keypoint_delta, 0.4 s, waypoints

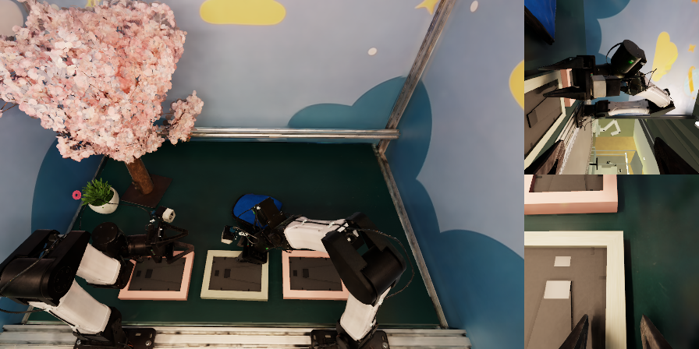R -62 829 374, -66 75 2, 4 1 100, 48. L -203 712 351, 99 0 11, 0 -100 2, 84. Camera 868, 0 77 64, 100 0 0

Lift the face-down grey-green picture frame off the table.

R503516501499499495499499504 L500500500500496500500505500
